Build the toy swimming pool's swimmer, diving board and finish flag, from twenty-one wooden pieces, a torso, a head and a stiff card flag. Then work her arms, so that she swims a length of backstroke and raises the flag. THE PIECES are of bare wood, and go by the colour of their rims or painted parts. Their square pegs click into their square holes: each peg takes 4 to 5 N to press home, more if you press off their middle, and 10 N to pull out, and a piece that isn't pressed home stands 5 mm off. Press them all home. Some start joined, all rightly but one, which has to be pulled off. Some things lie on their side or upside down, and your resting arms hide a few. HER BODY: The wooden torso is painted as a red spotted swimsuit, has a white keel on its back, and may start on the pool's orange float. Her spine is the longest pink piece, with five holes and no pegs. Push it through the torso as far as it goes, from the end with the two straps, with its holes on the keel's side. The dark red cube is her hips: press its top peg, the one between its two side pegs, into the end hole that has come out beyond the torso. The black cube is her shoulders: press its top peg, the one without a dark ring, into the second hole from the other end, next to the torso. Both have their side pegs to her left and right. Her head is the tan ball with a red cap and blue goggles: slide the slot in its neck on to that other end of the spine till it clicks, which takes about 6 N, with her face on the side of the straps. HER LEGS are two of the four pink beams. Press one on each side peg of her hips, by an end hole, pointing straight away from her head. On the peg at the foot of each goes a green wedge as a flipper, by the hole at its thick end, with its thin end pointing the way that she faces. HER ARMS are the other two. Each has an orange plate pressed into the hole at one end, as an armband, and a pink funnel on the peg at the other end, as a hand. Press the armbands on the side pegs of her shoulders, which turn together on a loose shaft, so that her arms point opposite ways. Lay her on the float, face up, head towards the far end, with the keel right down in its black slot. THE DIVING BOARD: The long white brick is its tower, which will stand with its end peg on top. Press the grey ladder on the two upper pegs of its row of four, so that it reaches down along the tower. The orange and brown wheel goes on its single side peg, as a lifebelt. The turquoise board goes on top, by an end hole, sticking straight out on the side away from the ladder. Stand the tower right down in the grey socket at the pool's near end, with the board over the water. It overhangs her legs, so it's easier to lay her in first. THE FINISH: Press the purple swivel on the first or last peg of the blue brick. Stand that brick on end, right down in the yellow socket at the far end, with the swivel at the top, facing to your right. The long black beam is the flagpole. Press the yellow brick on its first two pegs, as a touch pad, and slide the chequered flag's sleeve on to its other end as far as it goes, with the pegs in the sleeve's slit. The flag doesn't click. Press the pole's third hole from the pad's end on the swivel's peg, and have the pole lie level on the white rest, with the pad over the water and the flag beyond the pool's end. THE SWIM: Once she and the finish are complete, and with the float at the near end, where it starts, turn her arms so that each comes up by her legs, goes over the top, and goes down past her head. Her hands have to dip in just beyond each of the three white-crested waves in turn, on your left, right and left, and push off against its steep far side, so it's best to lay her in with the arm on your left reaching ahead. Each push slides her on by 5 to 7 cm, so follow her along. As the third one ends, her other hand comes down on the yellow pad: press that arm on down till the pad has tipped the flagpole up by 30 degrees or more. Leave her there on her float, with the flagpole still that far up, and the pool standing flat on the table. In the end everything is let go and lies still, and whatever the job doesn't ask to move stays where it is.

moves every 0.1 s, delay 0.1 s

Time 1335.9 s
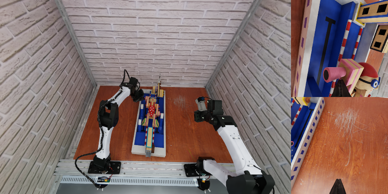C551 R582674353488576564599502516000 L497700403560578518576438519000

L510511508503505481500
L510510505503505481500
L510509503502505481500
L509508503502505481500
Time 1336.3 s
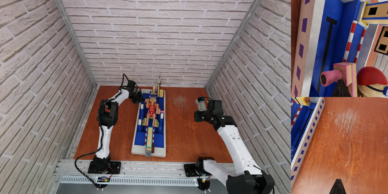C551 R582674353488576564599502516000 L497704404570570516568429518000

L509510501502505482500
L509513499501505482500
L509505499501505485500
L509496501503504488500
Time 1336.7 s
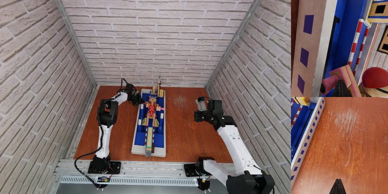C551 R582674353488576564599502516000 L497710403577563514560422519000

L502484502504504490500
L494479500503504492500
L483470499503504492500
L475462499503503493500
